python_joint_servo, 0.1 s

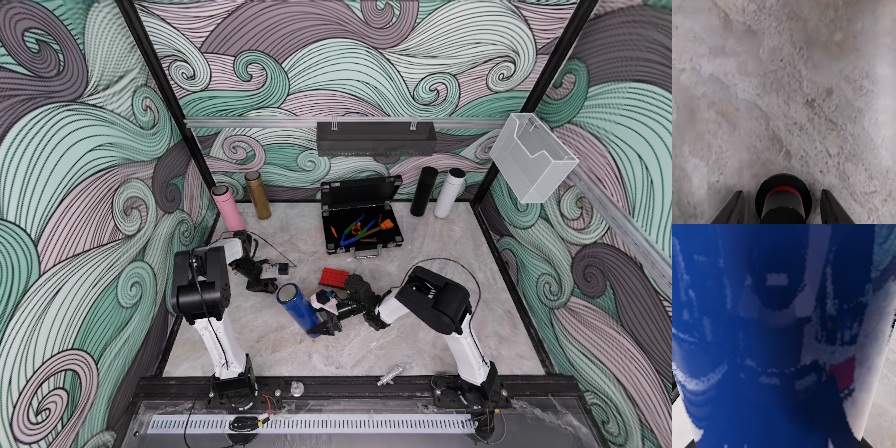R joints 54 126 50 54 -51 -8, 182 138 59, -24 94 -23, 97 21 -14, 65. L joints 8 111 66 -49 24 99, 323 281 20, 0 -42 -91, -100 1 -1, 44. Camera -131 56 876, 65 0 -76, 0 -100 -1
right.servo_j([0.935, 2.192, 0.876, 0.934, -0.883, -0.141])
right.gripper.move(0.065)
left.servo_j([0.135, 1.937, 1.148, -0.847, 0.423, 1.729])
left.gripper.move(0.044)

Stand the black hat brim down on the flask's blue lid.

right.servo_j([0.995, 2.330, 1.036, 1.199, -0.746, -0.031])
right.gripper.move(0.050)
